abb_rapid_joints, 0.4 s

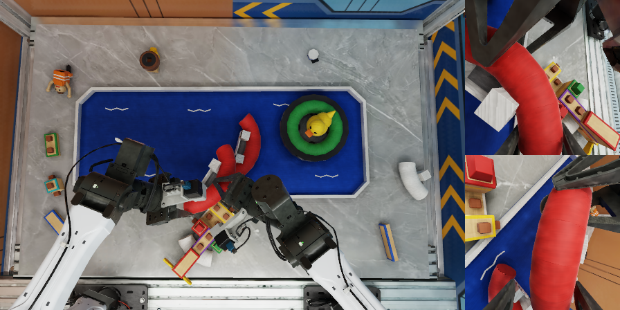R joints 38 89 58 -14 -22 -98, 293 2 144, 30 70 -65, 45 50 74, 58. L joints -21 97 75 -64 43 58, 254 86 143, -20 -66 -73, -95 -6 32, 41. Camera 301 -10 860, 10 -1 -100, 1 -100 1
T_ROB_R: MoveAbsJ [38.1,89.1,57.7,-14.0,-21.5,-97.7], vmax, fine, tool0;
T_ROB_R: g_MoveTo 58.0;
T_ROB_L: MoveAbsJ [-21.2,97.4,74.6,-64.1,43.4,57.6], vmax, fine, tool0;
T_ROB_L: g_MoveTo 40.5;

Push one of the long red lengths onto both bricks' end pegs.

T_ROB_R: MoveAbsJ [38.6,90.1,58.4,-12.7,-20.4,-96.5], vmax, fine, tool0;
T_ROB_R: g_MoveTo 58.3;
T_ROB_L: g_MoveTo 0.0;
